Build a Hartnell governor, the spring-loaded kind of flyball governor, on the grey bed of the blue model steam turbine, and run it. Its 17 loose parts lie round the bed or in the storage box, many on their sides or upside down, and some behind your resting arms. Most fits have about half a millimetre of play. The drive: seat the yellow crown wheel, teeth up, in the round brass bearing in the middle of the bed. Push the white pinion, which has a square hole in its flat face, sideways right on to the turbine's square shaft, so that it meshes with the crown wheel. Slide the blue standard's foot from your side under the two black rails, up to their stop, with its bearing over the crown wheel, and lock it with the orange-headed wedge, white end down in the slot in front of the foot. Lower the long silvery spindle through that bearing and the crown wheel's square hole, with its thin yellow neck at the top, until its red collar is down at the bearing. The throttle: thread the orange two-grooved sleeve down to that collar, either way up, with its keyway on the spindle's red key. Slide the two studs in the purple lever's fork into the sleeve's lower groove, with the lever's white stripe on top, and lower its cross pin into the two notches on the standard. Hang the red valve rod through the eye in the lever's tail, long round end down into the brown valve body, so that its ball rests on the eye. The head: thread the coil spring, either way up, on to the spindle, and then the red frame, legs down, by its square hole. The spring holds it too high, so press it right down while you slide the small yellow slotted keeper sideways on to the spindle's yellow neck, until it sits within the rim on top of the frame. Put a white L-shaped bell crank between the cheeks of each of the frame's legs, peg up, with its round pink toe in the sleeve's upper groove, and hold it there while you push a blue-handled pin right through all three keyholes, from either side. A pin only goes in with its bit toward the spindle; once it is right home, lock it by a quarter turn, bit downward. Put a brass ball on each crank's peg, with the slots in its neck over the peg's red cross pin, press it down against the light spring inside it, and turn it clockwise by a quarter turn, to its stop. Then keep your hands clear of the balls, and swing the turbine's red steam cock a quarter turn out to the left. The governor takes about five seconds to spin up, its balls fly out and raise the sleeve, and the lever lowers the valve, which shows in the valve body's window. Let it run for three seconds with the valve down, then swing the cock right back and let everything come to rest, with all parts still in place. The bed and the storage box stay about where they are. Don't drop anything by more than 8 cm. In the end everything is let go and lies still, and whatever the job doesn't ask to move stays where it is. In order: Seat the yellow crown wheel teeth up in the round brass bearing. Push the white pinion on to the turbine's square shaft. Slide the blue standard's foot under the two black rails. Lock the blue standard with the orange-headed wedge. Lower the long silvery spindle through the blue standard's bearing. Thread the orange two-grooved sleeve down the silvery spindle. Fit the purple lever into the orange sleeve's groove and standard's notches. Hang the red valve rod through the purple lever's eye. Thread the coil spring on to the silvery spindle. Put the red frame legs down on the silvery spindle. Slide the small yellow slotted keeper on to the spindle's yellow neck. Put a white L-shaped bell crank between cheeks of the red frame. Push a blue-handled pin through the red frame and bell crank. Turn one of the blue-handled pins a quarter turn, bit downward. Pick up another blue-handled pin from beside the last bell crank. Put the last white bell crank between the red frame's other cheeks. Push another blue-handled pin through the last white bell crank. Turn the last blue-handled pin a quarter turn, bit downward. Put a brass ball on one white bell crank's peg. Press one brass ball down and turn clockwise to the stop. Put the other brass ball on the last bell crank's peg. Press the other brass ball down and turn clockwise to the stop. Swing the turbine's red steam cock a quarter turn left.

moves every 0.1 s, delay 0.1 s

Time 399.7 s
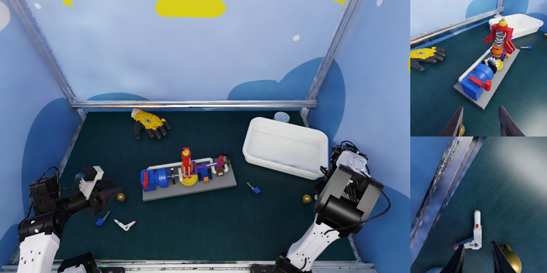C550 R614712349507599491419500442030 L429672342565539565571500430042

R502511500
R502509500
R501509500
R500511499
